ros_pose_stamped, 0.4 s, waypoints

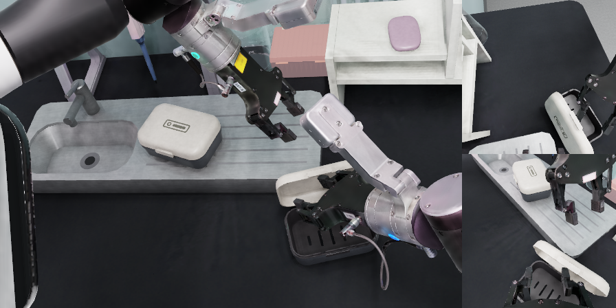R 405 -89 123, 49 65 -58, 80 -60 0, 40. L 505 -45 157, -6 -50 -86, -99 12 0, 41. Camera -5 -189 760, 57 28 -77, 18 -96 -22
right_pose: {position: {x: 0.4052, y: -0.0890, z: 0.1228}, orientation: {x: -0.795, y: -0.396, z: -0.412, w: 0.206}}
right_gripper: {position: 0.0404}
left_pose: {position: {x: 0.5054, y: -0.0448, z: 0.1570}, orientation: {x: 0.641, y: -0.722, z: 0.172, w: 0.195}}
left_gripper: {position: 0.0408}

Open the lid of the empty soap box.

right_pose: {position: {x: 0.4064, y: -0.0888, z: 0.1242}, orientation: {x: -0.795, y: -0.395, z: -0.412, w: 0.206}}
right_gripper: {position: 0.0397}
left_pose: {position: {x: 0.5052, y: -0.0448, z: 0.1571}, orientation: {x: 0.641, y: -0.722, z: 0.172, w: 0.195}}
left_gripper: {position: 0.0400}
